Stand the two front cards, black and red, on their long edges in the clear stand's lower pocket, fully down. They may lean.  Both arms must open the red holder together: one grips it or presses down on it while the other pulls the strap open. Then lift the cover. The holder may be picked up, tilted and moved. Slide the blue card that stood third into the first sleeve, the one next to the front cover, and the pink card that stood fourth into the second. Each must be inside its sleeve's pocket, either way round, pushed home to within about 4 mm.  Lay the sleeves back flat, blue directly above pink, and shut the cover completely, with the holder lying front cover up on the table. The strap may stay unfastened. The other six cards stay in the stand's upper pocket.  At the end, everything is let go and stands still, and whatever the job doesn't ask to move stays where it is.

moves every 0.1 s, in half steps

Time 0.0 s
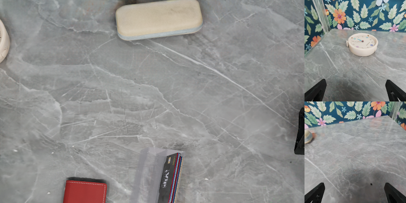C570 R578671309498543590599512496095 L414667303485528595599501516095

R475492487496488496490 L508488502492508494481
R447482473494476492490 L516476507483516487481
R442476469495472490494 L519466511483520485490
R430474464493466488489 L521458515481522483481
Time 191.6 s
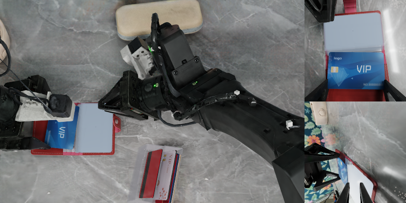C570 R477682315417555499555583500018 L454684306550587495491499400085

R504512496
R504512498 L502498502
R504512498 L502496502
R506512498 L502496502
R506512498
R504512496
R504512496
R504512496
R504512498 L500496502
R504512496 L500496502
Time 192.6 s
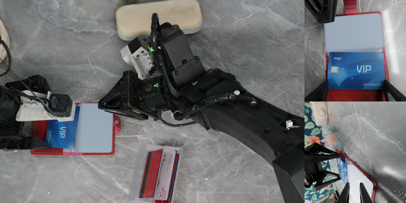C570 R477682315417555499555583500018 L454684306550586495491499400085

R504512496 L500496502
R506512498
R506512498
R504512498
R504512496
R504512496
R504512496
R504512498
R506512498
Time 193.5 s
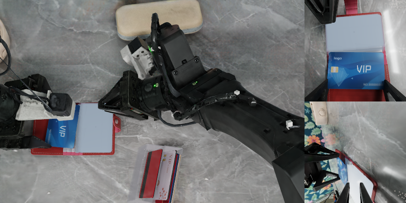C570 R477682315417555499555583500018 L454684306550586495491500400085

R506512498
R504512496
R504512496
R504512496
R504512498 L500502500
R504512496
R504512498
R504512498
R506512498
R504512498
R504512496
R504512496
R506512498
R506512498
R504512498
R504512496
R504512496
R504512498
R504512496 L498502500
R504512496 L498502500502502502500
R504512498
R506512498
R506512498 L498502498
R504512498 L498502496
R504512496 L498502496
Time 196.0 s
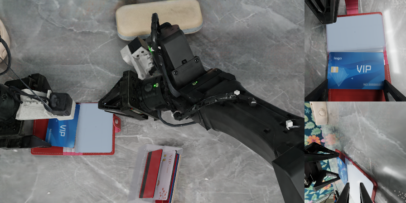C570 R477682315417555499555583500018 L454684306550586496491500400085

R504512496 L498502496
R504512496
R504512496
R504512498
R506512498
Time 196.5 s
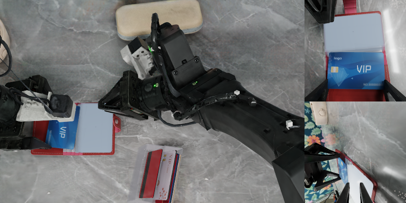C570 R477682315417555499555583500018 L454684306550586495491500400085

R506512498
R504512498
R504512496
R504512496 L500496502
R504512496 L502496502500498498500
R504512498 L502496502
R506512498 L502496502
R506512498 L502496502
R504512496 L502496502
R504512496 L502496502
R504512496 L502496502
R506512498 L502496502
R504512496 L502496502
R504512496 L502496502
R504512496 L502496502
R506512498 L500496502
R506512498 L500496502
